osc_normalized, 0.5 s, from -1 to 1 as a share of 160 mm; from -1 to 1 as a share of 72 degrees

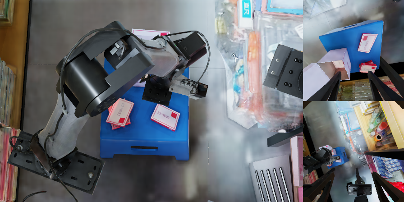R 277 -175 783, 46 0 -89, -1 -100 0, 92. L 271 75 394, -1 5 -100, -99 -11 0, 64. Camera -9 0 1459, 22 7 -97, 34 -94 1

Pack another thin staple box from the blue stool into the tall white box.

[0.000, 0.000, 0.000, 0.000, 0.000, 0.000, -1.00, -0.242, -0.129, -0.427, 0.006, 0.020, -0.149, -0.69]
